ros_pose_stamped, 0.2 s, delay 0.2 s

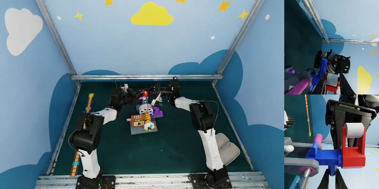R 503 30 187, 7 100 3, -10 -2 99, 12. L 473 62 207, 60 -79 -13, 9 -9 99, 24. Camera -112 78 906, 63 -3 -78, -2 -100 2
right_pose: {position: {x: 0.5027, y: 0.0300, z: 0.1865}, orientation: {x: -0.010, y: 0.696, z: 0.715, w: 0.060}}
right_gripper: {position: 0.0121}
left_pose: {position: {x: 0.4730, y: 0.0621, z: 0.2073}, orientation: {x: 0.708, y: 0.247, z: 0.204, w: 0.629}}
left_gripper: {position: 0.0237}

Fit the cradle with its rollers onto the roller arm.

right_pose: {position: {x: 0.5040, y: 0.0297, z: 0.1873}, orientation: {x: -0.005, y: 0.696, z: 0.714, w: 0.074}}
right_gripper: {position: 0.0000}
left_pose: {position: {x: 0.4725, y: 0.0702, z: 0.2052}, orientation: {x: 0.674, y: 0.334, z: 0.267, w: 0.602}}
left_gripper: {position: 0.0000}
